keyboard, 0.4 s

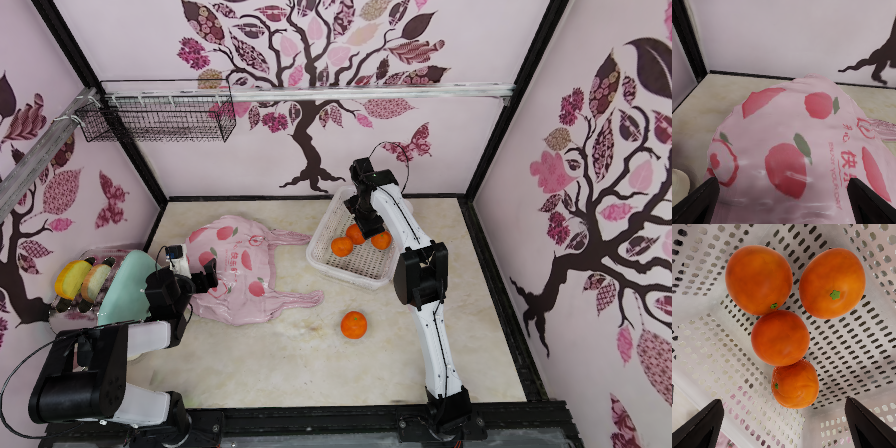R 72 774 633, -10 96 27, 45 28 -84, 89. L -397 785 499, -2 32 95, 100 -6 4, 94. Camera 913, 0 77 63, 100 1 0

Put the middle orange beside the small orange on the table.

R> a2 f29 w12
